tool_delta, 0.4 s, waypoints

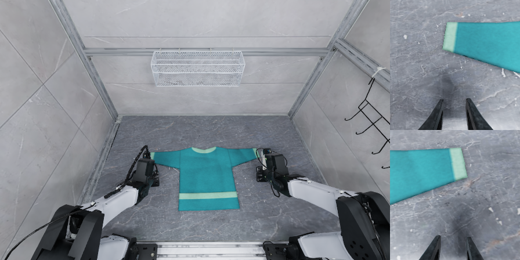R 328 761 378, 5 79 61, 100 -4 -4, 30. L -210 760 355, -8 79 61, 99 3 10, 30. Camera 799, 0 77 64, 100 0 0

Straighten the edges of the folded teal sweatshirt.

R576520529515513489501 L571480527488512508499
